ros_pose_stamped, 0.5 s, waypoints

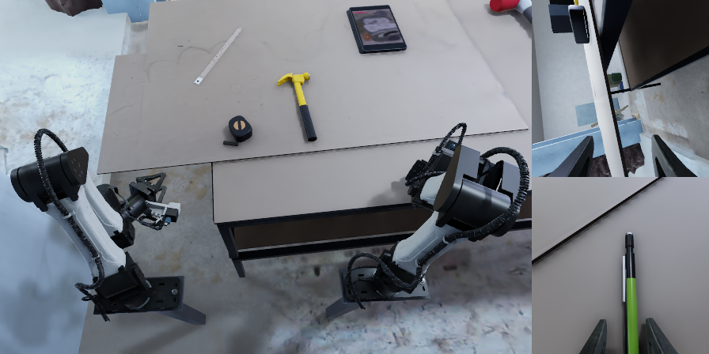R 306 -500 16, 59 -47 -66, -62 -79 1, 34. L 309 280 14, 80 -50 -33, -27 19 -94, 51. Camera -129 -13 844, 47 -1 -88, -4 -100 -1
right_pose: {position: {x: 0.3060, y: -0.5002, z: 0.0163}, orientation: {x: 0.860, y: -0.297, z: 0.391, w: 0.138}}
right_gripper: {position: 0.0337}
left_pose: {position: {x: 0.3092, y: 0.2803, z: 0.0137}, orientation: {x: -0.389, y: 0.717, z: -0.504, w: 0.284}}
left_gripper: {position: 0.0506}

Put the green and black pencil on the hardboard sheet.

right_pose: {position: {x: 0.3097, y: -0.5063, z: 0.0135}, orientation: {x: 0.858, y: -0.300, z: 0.392, w: 0.140}}
right_gripper: {position: 0.0343}
left_pose: {position: {x: 0.3091, y: 0.2802, z: 0.0136}, orientation: {x: -0.389, y: 0.717, z: -0.504, w: 0.284}}
left_gripper: {position: 0.0515}
